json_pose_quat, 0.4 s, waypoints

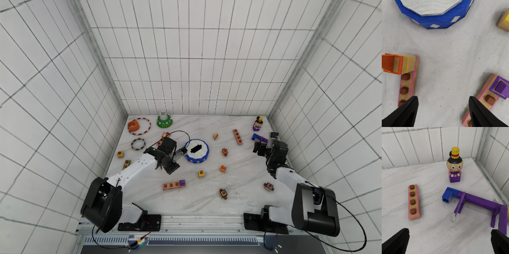R 381 -370 142, 89 -13 -44, -17 -98 -5, 92. L 266 158 109, 32 -20 -93, -80 -59 -14, 56. Camera -129 61 893, 65 0 -76, 0 -100 0
{"right": {"position": [0.381, -0.370, 0.142], "rotation": [0.024, 0.843, -0.086, 0.530], "gripper": 0.092}, "left": {"position": [0.266, 0.158, 0.109], "rotation": [0.017, 0.870, -0.453, 0.191], "gripper": 0.056}}

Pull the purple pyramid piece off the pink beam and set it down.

{"right": {"position": [0.381, -0.370, 0.141], "rotation": [0.024, 0.844, -0.086, 0.529]}, "left": {"position": [0.203, 0.112, 0.089], "rotation": [-0.003, 0.760, -0.649, 0.011], "gripper": 0.055}}
